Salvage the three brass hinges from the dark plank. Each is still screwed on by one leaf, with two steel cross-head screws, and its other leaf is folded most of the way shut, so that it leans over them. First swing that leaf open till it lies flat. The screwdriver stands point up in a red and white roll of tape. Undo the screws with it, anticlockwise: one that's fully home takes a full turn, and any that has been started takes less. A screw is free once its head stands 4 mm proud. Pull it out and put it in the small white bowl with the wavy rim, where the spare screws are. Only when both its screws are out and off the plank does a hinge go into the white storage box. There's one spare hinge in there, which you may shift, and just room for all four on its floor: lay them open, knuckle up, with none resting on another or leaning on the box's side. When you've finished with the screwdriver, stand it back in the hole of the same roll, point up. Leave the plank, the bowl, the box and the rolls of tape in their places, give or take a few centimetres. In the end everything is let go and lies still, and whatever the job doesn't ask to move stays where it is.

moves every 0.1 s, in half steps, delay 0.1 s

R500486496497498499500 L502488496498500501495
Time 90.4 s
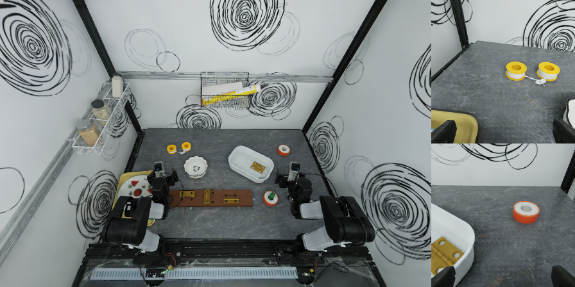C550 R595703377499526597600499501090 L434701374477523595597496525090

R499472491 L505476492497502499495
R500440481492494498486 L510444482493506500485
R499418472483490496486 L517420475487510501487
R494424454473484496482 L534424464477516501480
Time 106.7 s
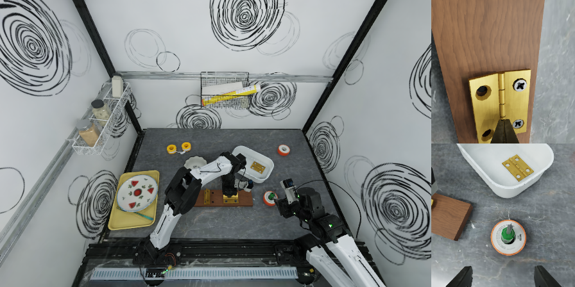C550 R576694333476571566594500534059 L521718343508597479502479402000

L499502513510498501500
L496504512508498502500
L498500511507498500500
L495502510506498501500
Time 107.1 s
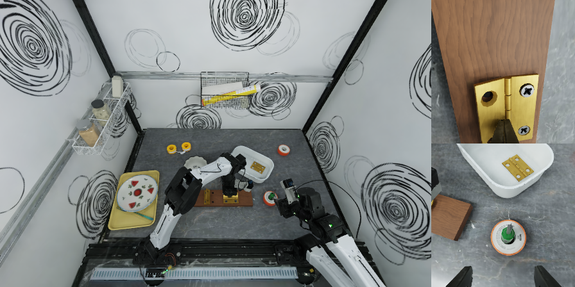C550 R576694333476571566594500534059 L522719344509598481502481402000

L496506512506498501500
L496510512506498501500
L495516510506498501500
L495516510506498501500
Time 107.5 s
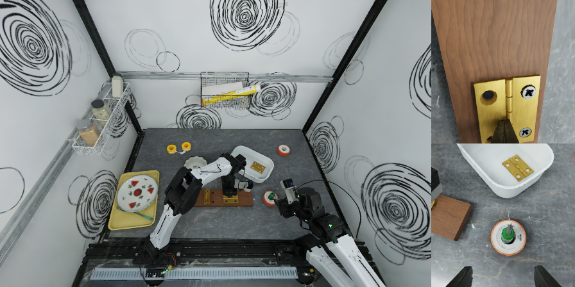C550 R576694333476571566594500534059 L522720344510598481502481402000

L494514509505498504500
L493514507505498504500
L493514507505498504500
L493514507505498504500
L493514507503498505500
L493514507503498505500
L493514507503498505500
L493514507503498505500
L494498506503498505500
L494484506503498505500
L494458506505494504500
L495432503505490504500
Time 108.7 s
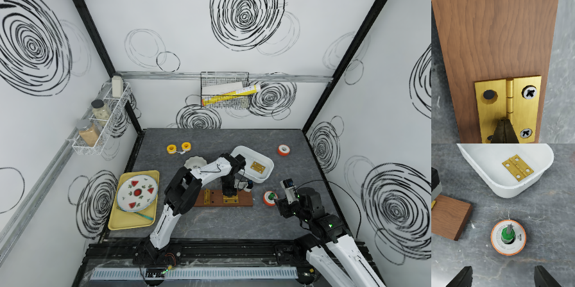C550 R576694333476571566594500534059 L522720344510598481502481402000

L483432504502476503500
L472440501499464503500
L460454500498454501500
L454462499497448499500
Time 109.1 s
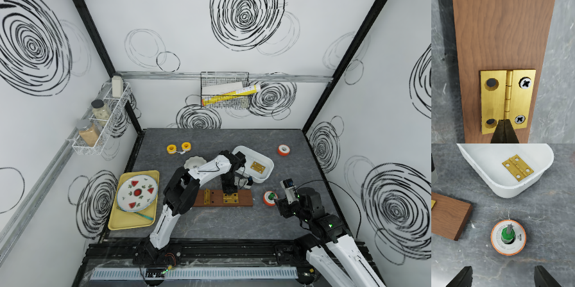C550 R576694333476571566594500534059 L520715345510598481512480403000

L457466497498446497500
L467470500498444494500
L472470504500444493500
L474472507500444493500
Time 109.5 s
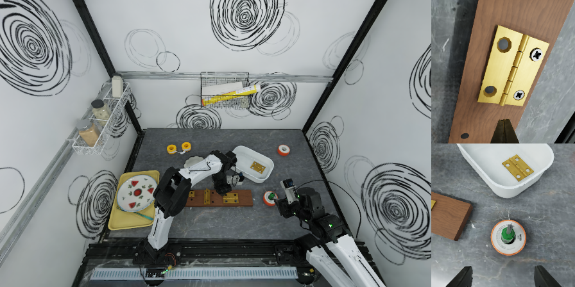C550 R576694333476571566594500534059 L512714343513597480537476410000

L472472508502444492500
L471474507500442493500
L471474507500442493500
L473472510502442492500
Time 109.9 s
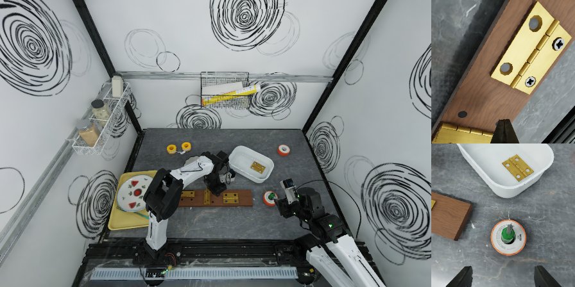C550 R576694333476571566594500534059 L505714343518597481559474424000

L472474508502444492500
L472474508501444494500
L470476510501444494500
L470478510501444494500
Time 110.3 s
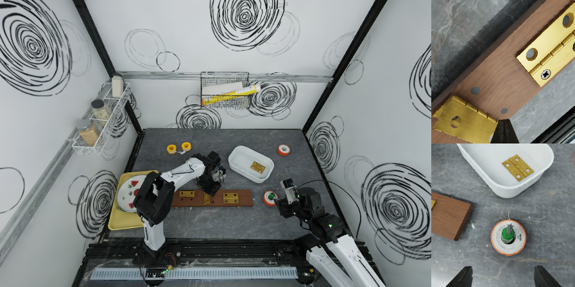C550 R576694333476571566594500534059 L500713343523596484577472443000

L468478509501442494500
L469478511501442494500
L472478511501444494500
L474478512501450494500
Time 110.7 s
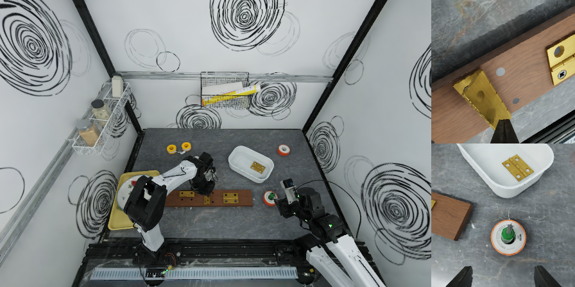C550 R576694333476571566594500534059 L493713342527596488590471467000

L480480510504460495500
L482482509504466495500
L484482508505470497500
L485482510505470497500
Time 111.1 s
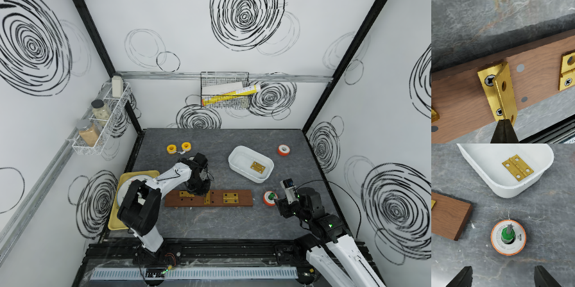C550 R576694333476571566594500534059 L490713342529595491594469486000

L487482509505474497500
L487482509505476497500
L487484509505476497500
L489484509506482498500
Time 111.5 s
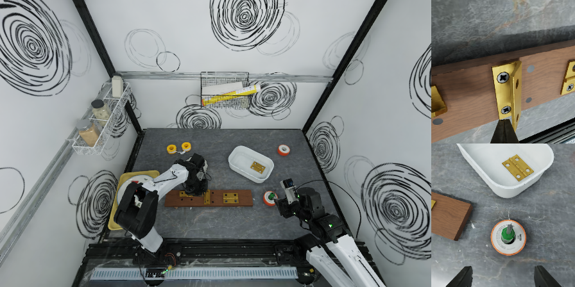C550 R576694333476571566594500534059 L487713342531595493595469497000

L494482509506488498500
L499482510508492497500
L499482510508494497500
L498482508509496499500
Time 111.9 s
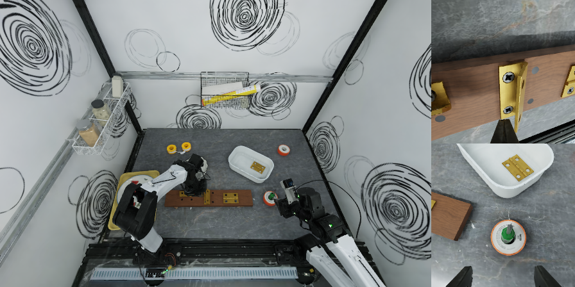C550 R576694333476571566594500534059 L487713342531595494595469502000

L498482508507496500500
L498482508509496499500
L498482508509496499500
L498482508509496499500
L497482507507496500500
L497482507507496500500
L497482507507496500500
L497482507509498499500
L497482507509498499500
L497482507509498499500
L497482507509498499500
L497482507507498500500
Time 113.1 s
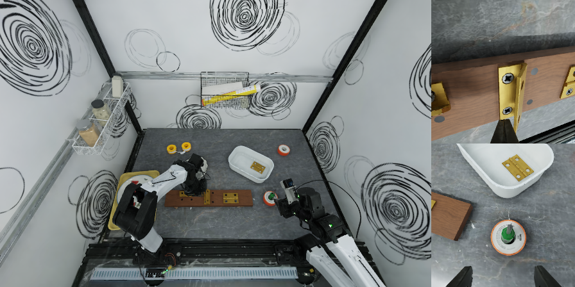C550 R576694333476571566594500534059 L487713342531595495595469502000

L497486507507498500500
L496492505
L496496505
L496496505
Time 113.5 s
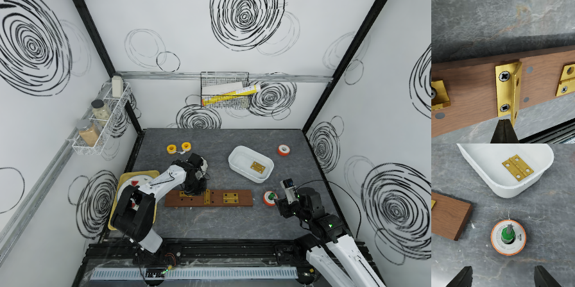C550 R576694333476571566594500534059 L487711343532595497595468502000

L496496505
L496496505
L496496505
L496496505
L496498505
L498498504
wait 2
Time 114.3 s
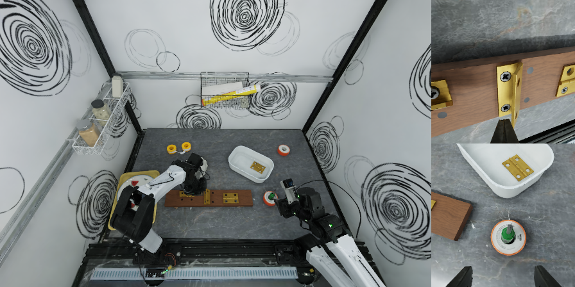C550 R576694333476571566594500534059 L487711343532595498595468502000

hold
L502516503
L502532503
L504544502
L504550500
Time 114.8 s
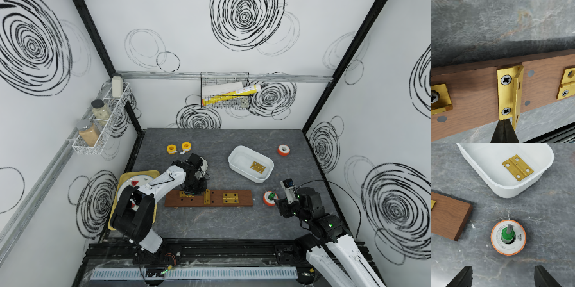C550 R576694333476571566594500534059 L487713343532595499595468502000

L509540503
L514532503
L520522501497502514500
L522516498496502527500
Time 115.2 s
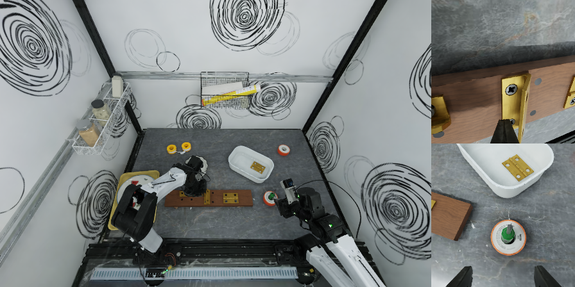C550 R576694333476571566594500534059 L487716344532595500595468503000

L524508496495502537500
L520500501497500543500
L510500501495498548500
L511502498496498550500
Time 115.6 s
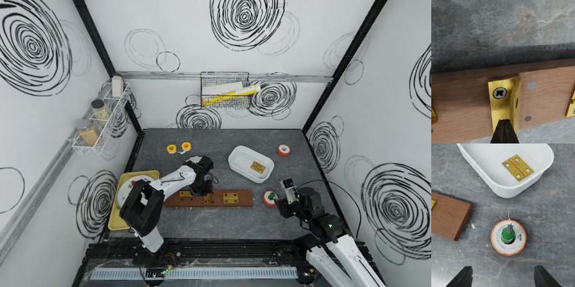C550 R576694333476571566594500534059 L491716344516599499599484500000

L508506497496498550500
L504510495495496548500
L501510494495496548500
L500512493495496548500
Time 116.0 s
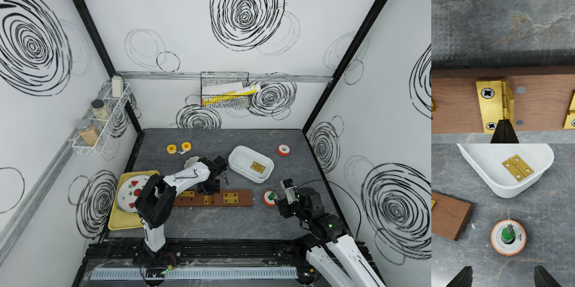C550 R576694333476571566594500534059 L494715345496600500600504500000

L502512492495498537500
L500514493496498527500
L499516491496498517500
L502518492496500512500
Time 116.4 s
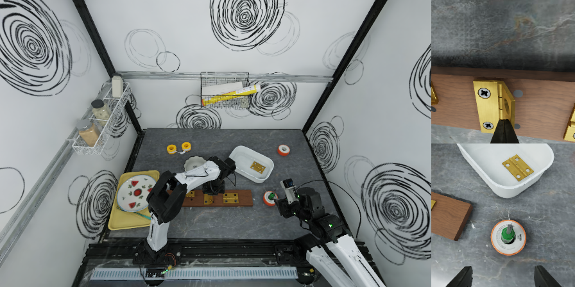C550 R576694333476571566594500534059 L496715345482598500598518502000

L505522492495502510500
L506526491495502510500
L509528492494502509500
L510530494495502508500
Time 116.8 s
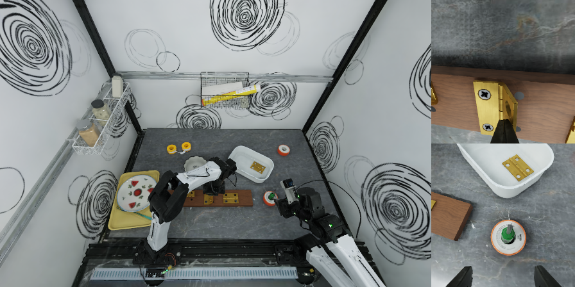C550 R576694333476571566594500534059 L495716345480598500598520503000

L510532494494502506500
L510534494496502505500
L511532495496504505500
L510530494496504505500
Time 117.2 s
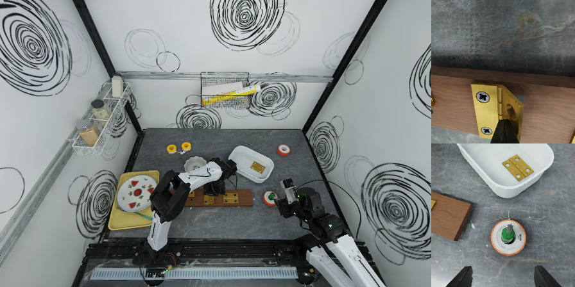C550 R576694333476571566594500534059 L495718345479598499598521503000

L510530494496504505500
L508528495496504505500
L508528495496504505500
L508528495496504505500
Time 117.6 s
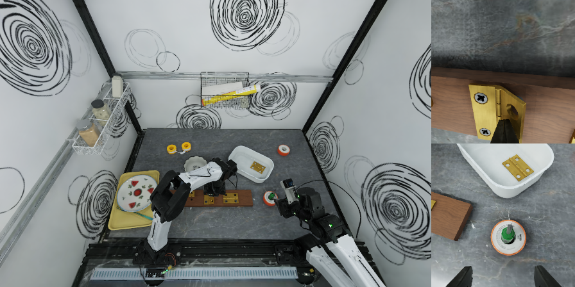C550 R576694333476571566594500534059 L496718345479598499598521503000

L507528493496504505500
L507528493496504505500
L506524494496502505500
L503518493
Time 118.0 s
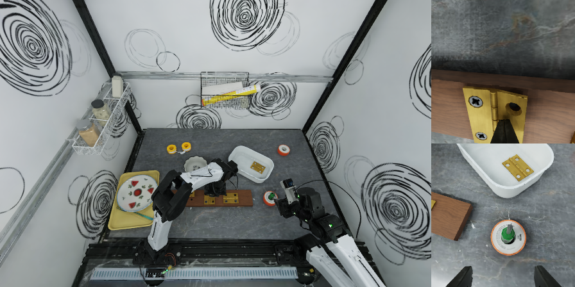C550 R576694333476571566594500534059 L497719345479598499598521502000

L500516493
L500514493
L500516493
L500512493
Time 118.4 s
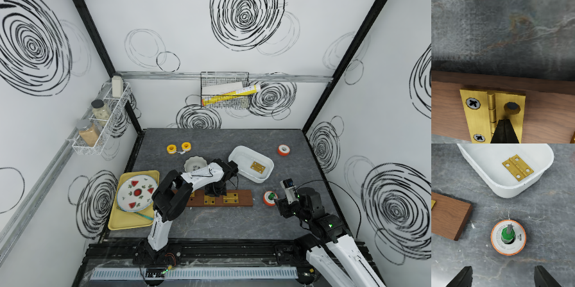C550 R576694333476571566594500534059 L497720345479598499598521502000

L500512493
L500512493
L500512493
L500512493
L500512493
L498512494
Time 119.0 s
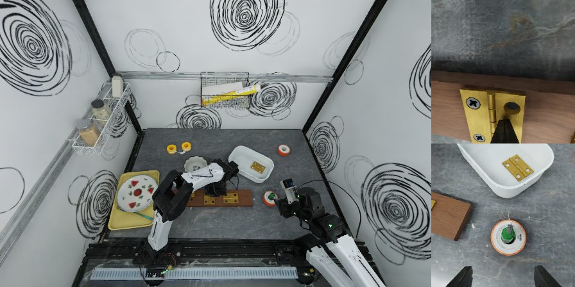C550 R576694333476571566594500534059 L497720345478598500597522502000

L498512494
L498512494
L498498494
L500482496
L496456498493506500500
L494430502493510497500
L482432502490522495500
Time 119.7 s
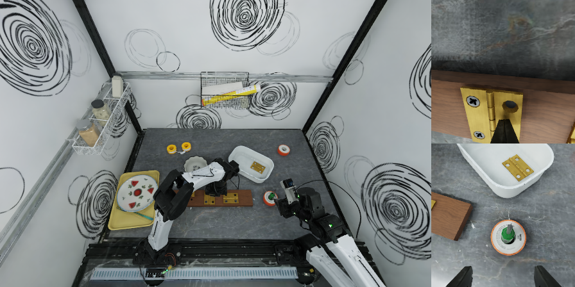C550 R576694333476571566594500534059 L498718345478597499597522501000

L469444501487534491500
L457460499484544489500
L453462501485550484500
L453468497485554484500
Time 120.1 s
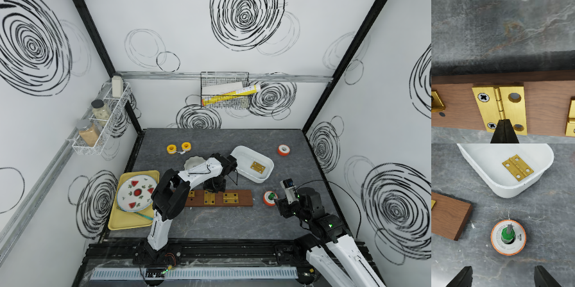C550 R576694333476571566594500534059 L495714347480598497597519486000

L458474498484558482500
L463476502485558481500
L466478503486560478500
L466476503488560477500
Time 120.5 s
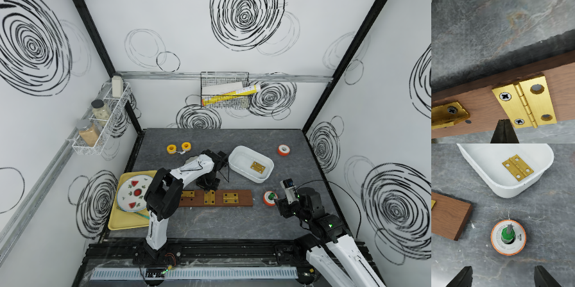C550 R576694333476571566594500534059 L489714348485598491591511461000

L466474503487560475500
L469474503488560474500
L468474502487560475500
L467476497488560477500
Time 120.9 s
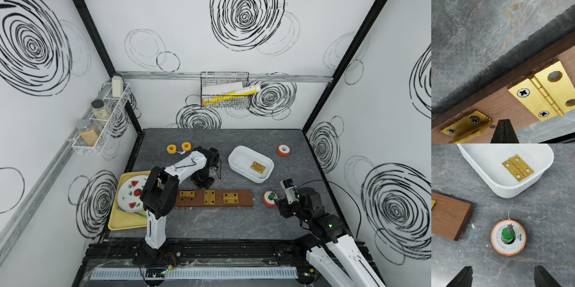C550 R576694333476571566594500534059 L484714351491599487579499438000

L466476496486560478500
L465476494483560478500
L465476494483560478500
L467478497483558478500
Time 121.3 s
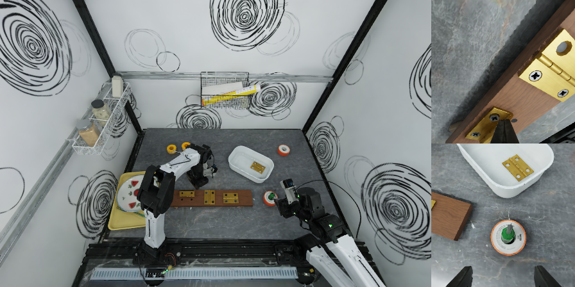C550 R576694333476571566594500534059 L479713352495598482559489420000

L468482499480558477500
L472486497480558480500
L472486494480552480500
L479484490484544482500
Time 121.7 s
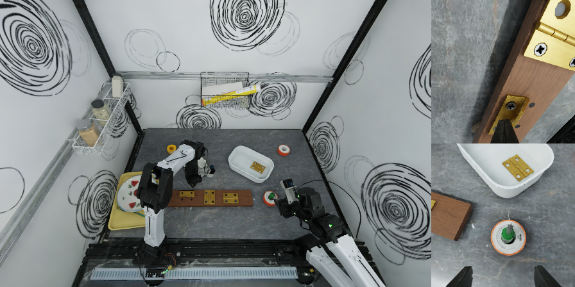C550 R576694333476571566594500534059 L474713354497597477536479409000

L482482490485538484500
L484482489485534484500
L483484492485532484500
L485484488487524487500
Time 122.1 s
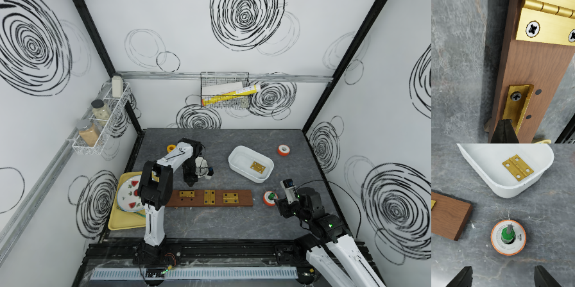C550 R576694333476571566594500534059 L471713354497596472517473405000

L487484487487520487500
L490484488488520489500
L492482488489514490500
L494484487492508491500
